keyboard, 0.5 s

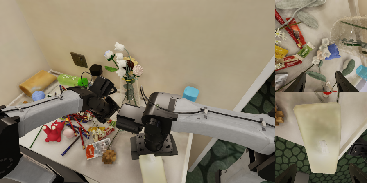R 49 524 204, 1 100 0, 99 -1 10, 90. L -116 602 422, 26 90 35, 71 -43 56, 54. Camera 704, 0 73 68, 100 0 0

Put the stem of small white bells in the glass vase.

L> f1 w1
